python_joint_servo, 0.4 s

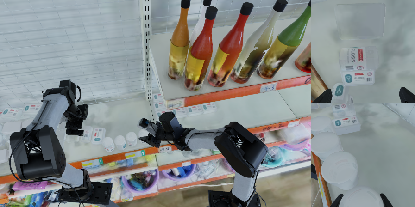R joints 50 109 51 22 -22 -16, 256 95 62, 19 81 -55, 98 -22 0, 48. L joints 14 87 64 -65 3 -80, 260 367 107, 5 -4 -100, 100 7 5, 89. Camera -112 27 885, 55 2 -83, 7 -100 2
right.servo_j([0.874, 1.910, 0.896, 0.377, -0.388, -0.286])
right.gripper.move(0.048)
left.servo_j([0.244, 1.520, 1.115, -1.126, 0.050, -1.400])
left.gripper.move(0.089)

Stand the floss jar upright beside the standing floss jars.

right.servo_j([0.875, 1.907, 0.896, 0.372, -0.396, -0.281])
right.gripper.move(0.003)
left.servo_j([0.251, 1.557, 1.077, -1.097, 0.008, -1.418])
left.gripper.move(0.090)
